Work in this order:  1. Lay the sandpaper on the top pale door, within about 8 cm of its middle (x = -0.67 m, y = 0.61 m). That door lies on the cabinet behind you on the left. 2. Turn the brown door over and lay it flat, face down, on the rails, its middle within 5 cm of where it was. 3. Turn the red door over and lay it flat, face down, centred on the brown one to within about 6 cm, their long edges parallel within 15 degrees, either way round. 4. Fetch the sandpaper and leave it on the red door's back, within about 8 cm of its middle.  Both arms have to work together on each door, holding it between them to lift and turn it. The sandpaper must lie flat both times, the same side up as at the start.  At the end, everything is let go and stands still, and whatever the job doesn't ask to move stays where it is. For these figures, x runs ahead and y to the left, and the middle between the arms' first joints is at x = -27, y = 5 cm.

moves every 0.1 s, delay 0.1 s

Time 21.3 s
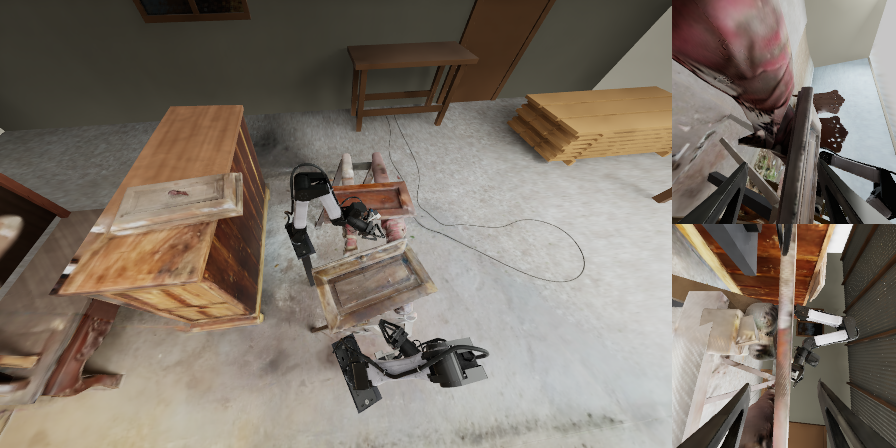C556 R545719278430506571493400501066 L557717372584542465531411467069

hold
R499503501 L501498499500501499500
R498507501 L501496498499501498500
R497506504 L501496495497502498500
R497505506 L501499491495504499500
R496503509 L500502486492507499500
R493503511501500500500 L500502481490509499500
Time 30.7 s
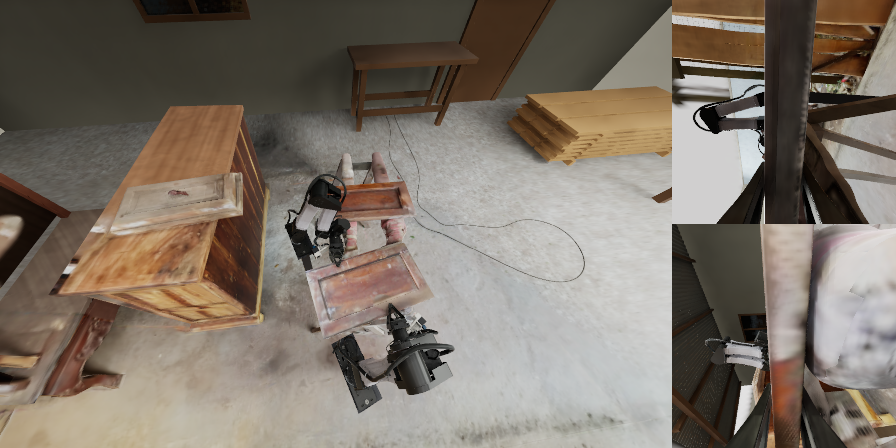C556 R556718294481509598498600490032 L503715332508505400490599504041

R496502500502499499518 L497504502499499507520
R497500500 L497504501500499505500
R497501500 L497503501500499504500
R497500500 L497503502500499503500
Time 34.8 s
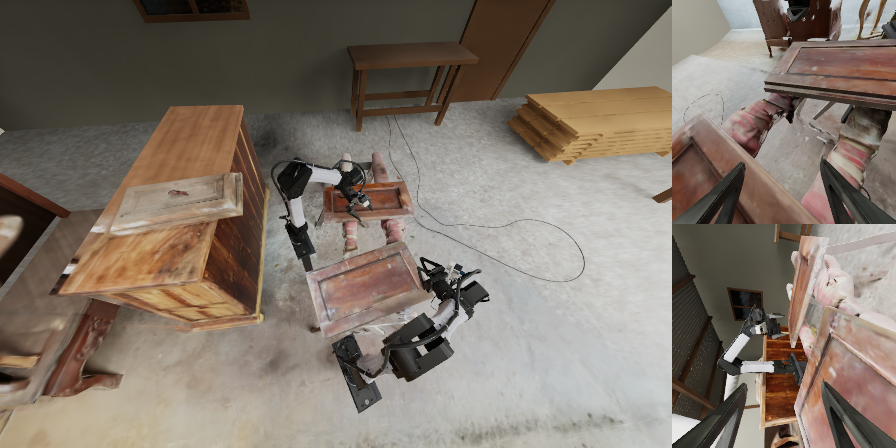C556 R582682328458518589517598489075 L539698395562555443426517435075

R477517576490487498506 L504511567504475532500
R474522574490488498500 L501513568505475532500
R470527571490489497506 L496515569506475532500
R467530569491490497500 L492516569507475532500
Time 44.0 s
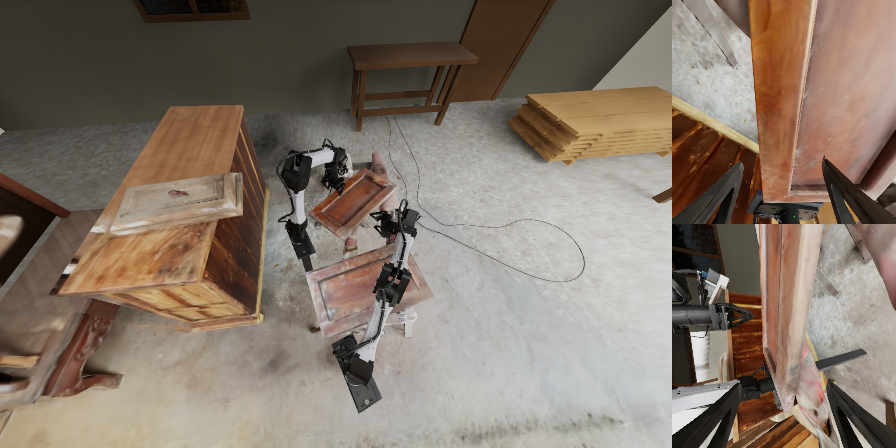C556 R547706392436542564537590477085 L499708441508600496577491437079

L504502508501496494500
L506504515501492488500
L506506521501489484500
L504509525499485480500
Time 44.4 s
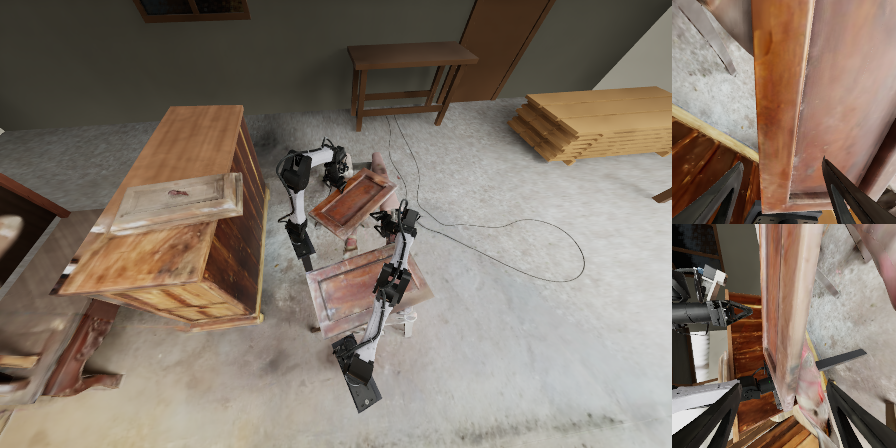C556 R547706392436542564537590477085 L502708445517599500578487439079

L505512524497484476500
L506514527495482471500
L506515526493481468500
L505517524491482465500
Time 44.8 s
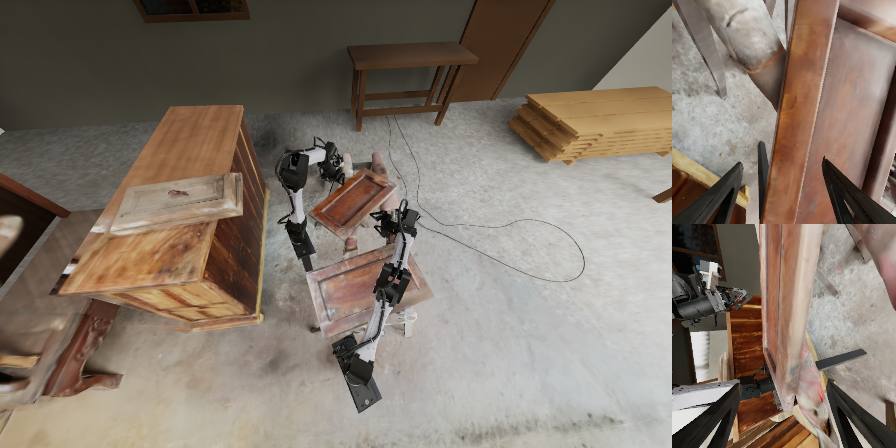C556 R547706392436542564537590477085 L504708460543590513581469450079

L504521520488483464500
L503525512483486463495
L502527506480488462495
L500527498478491461495
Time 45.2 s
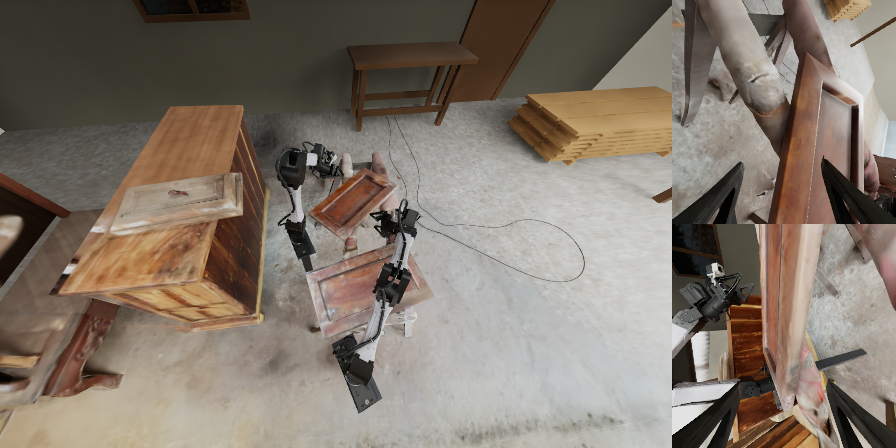C556 R547706392436542564537590477085 L505708473570567526571441461076

L498527492476493460500
L496529482472496462500
L494531474469499465500
R494498504501499500500 L491530467468502469500
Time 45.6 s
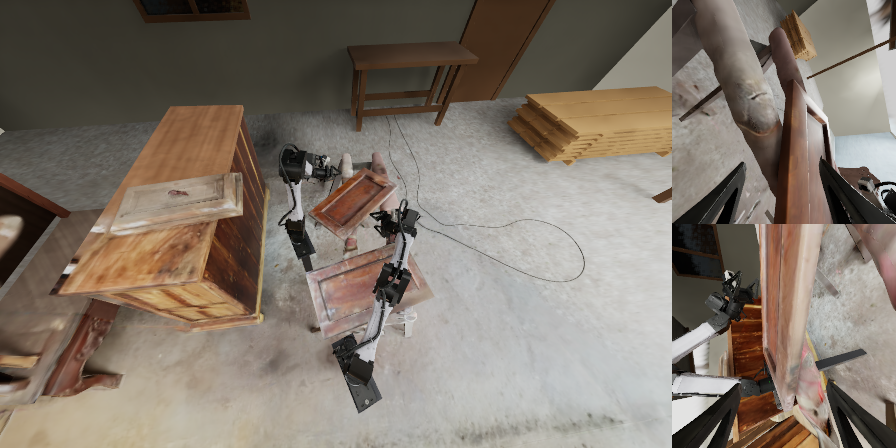C556 R547706392436542564537590477085 L504712477589536529544416467073

R489497508 L489529463467504472500
R483499513502499500500 L488528461467506477500
R477501518503498500500 L488528460467507481500
R476511519 L488524463470506486500
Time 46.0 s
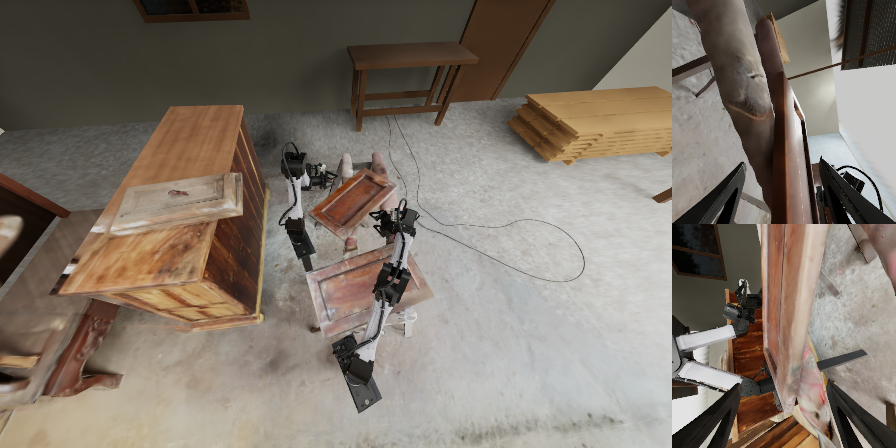C556 R545706394435542564537590479085 L501715471596514523519404478073

R480521518 L488523465471506489500
R488525514499500501500 L490520469475505491500
R493525511 L491519472478504493500
R496519510 L493519475478503495500
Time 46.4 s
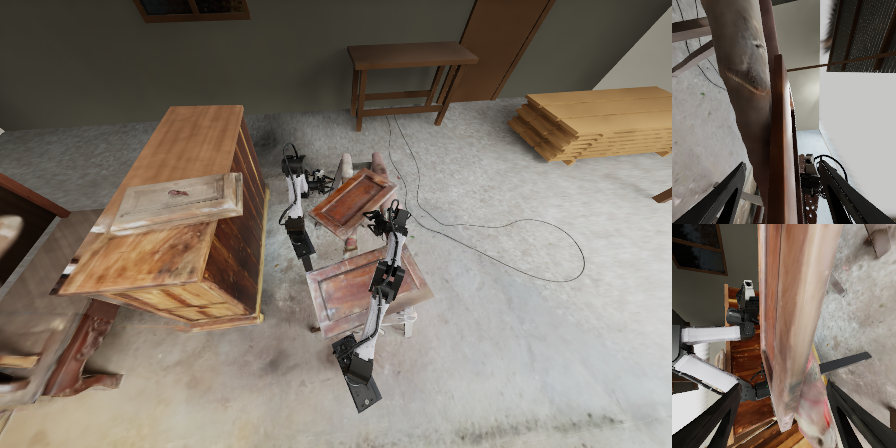C556 R539713397433541562536591480085 L499717464599505516507401490073

R496511510501501500500 L493517479481502497500
R495503509 L494515484485501498500
R495499508 L495514487488500499500
R495497507 L496514489490500499500
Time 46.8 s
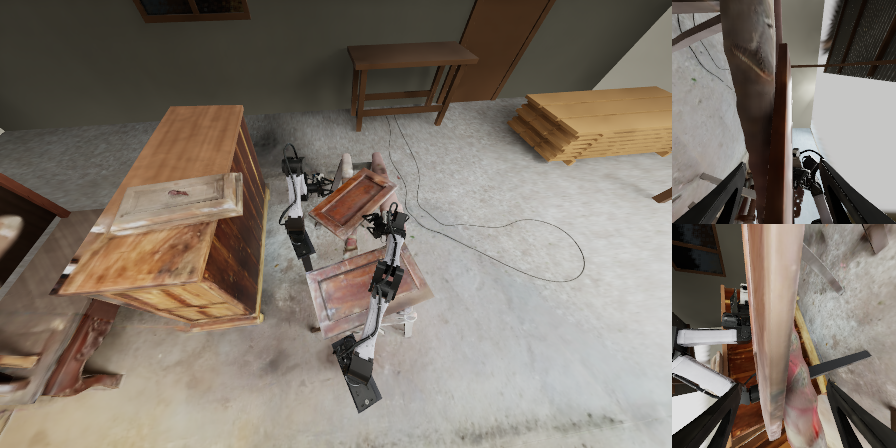C556 R539718398433541562535591478085 L498718461599504513504400499073

R495495507 L496514490491500499500
R495496507 L496514490491500499500
R495496506 L496514491491499499500
R496497505 L497511493493499500500
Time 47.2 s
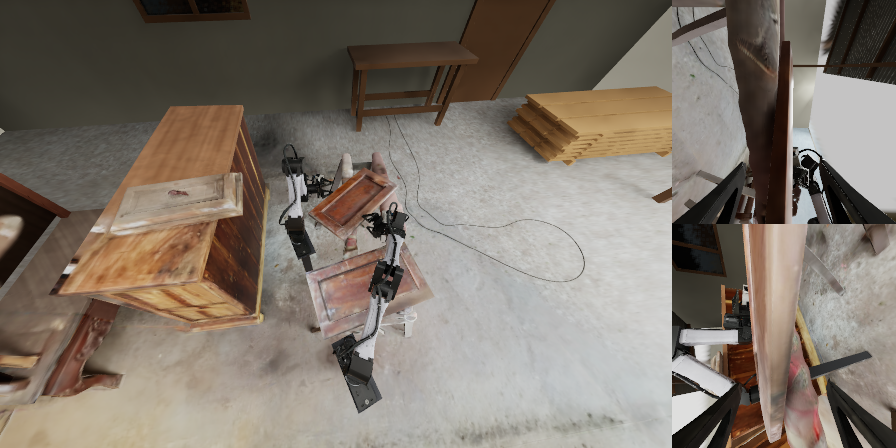C556 R539718398433540562535591479085 L497720460599503512503400503073

R499498504 L499506496495500500500
R501499502 L500502498
R502500501
R502502500
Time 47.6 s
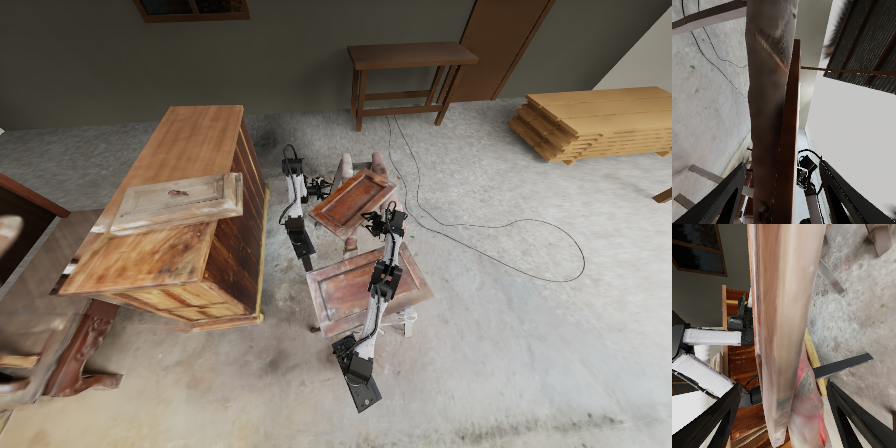C556 R538717400433540563536591480085 L497722459599504512503401510073

hold
hold
hold
hold
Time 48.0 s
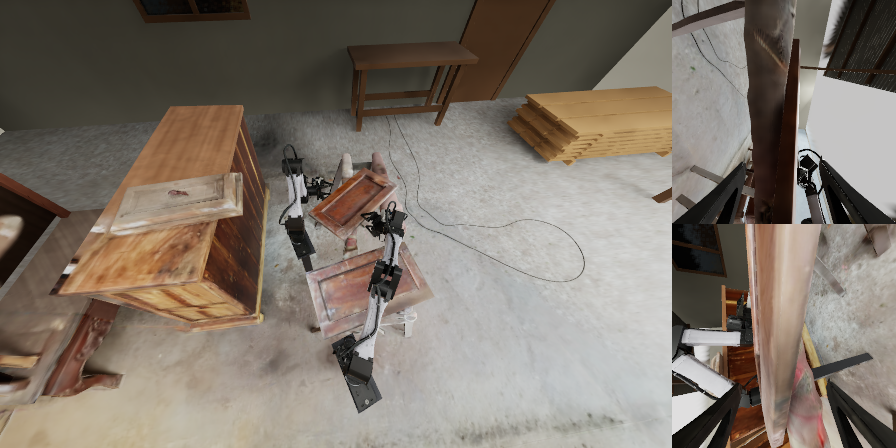C556 R538717400434540563536591479085 L497722459599504512503400508073

hold
R492499501501498500500 L506499498501502500500
R484500502501497500500 L512498496501504500500
R473500503501495500500 L518497493501506500492
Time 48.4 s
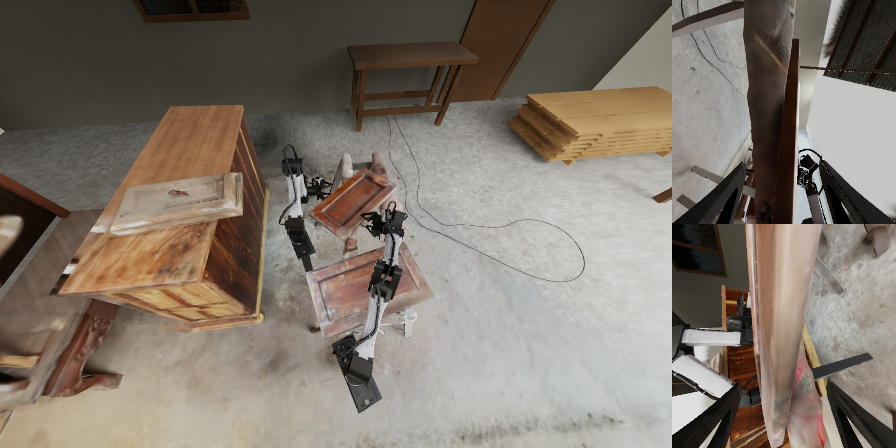C556 R538717400434540563536591480085 L497722458599504512503400508073

R465501502500494501500 L523497491501508500492
R472502501499495501500 L519497494501507500500
R485503502499498504493 L520496495501507499491
R497504504500500506493 L520495496502507499492
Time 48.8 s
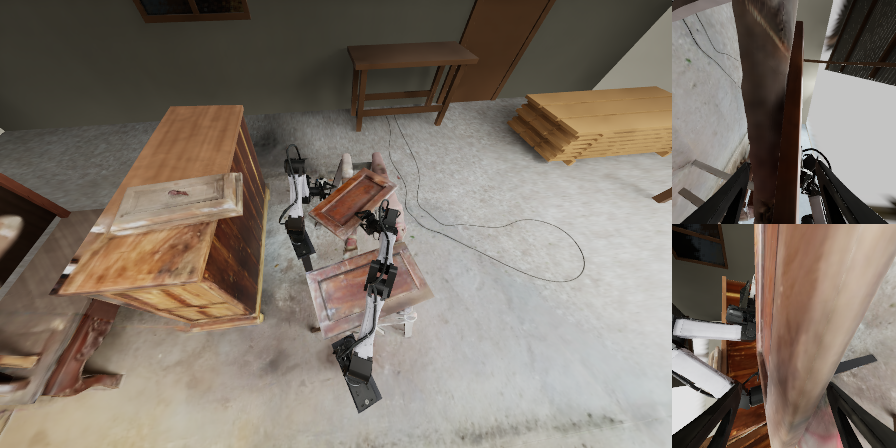C556 R529716402431539561538591484083 L502722456600504506503400508063

R502504503499501507500 L519497497500506500500
R501505502498501509490 L517500496497506500500
R502501503500501509491 L515498498500505500500
R502499502500501510495 L515496498501505499500
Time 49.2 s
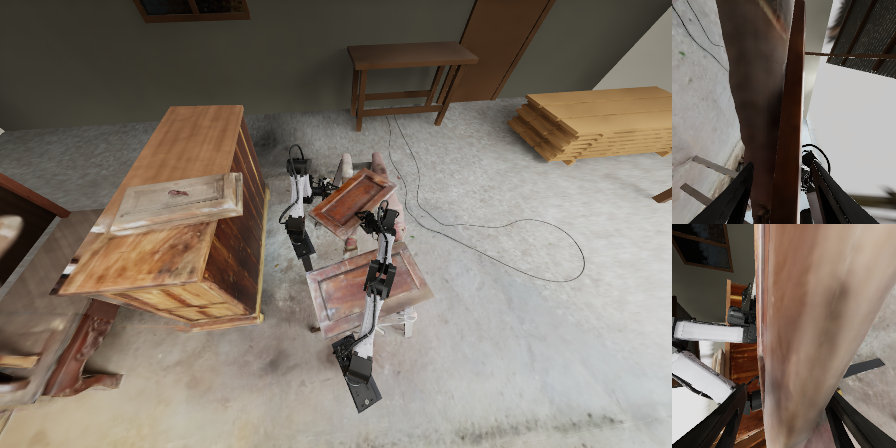C556 R529717404430534563534593486072 L506721454600504501503400508057

R500504499497500510500 L514497499501505499500
R500511498496500511491 L512499499499504500491
R500511500497500512491 L511501499497504500491
R500509498496499510482 L510498499499503500482
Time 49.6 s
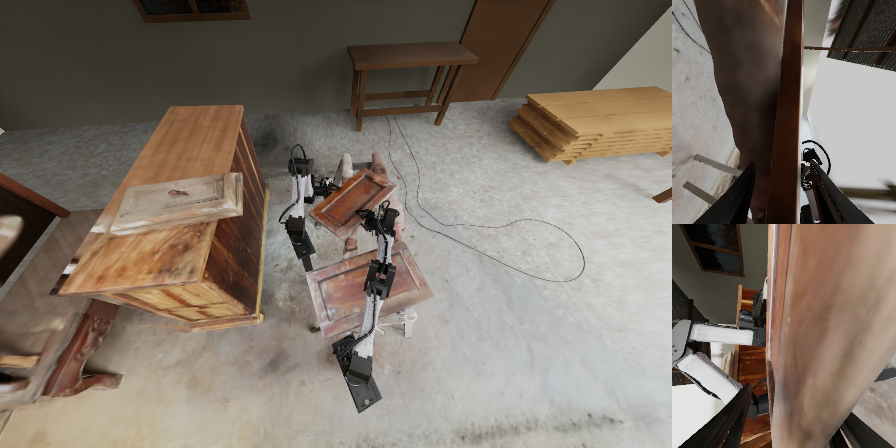C556 R530716407430527566528596491063 L508721453600503498503400507051

R499507494494499508482 L508496501501502500482
R499503494496499505482 L507495501500502500482
R500498495497499504482 L506495502500501500482
R500496495498498503482 L506497501499501500482
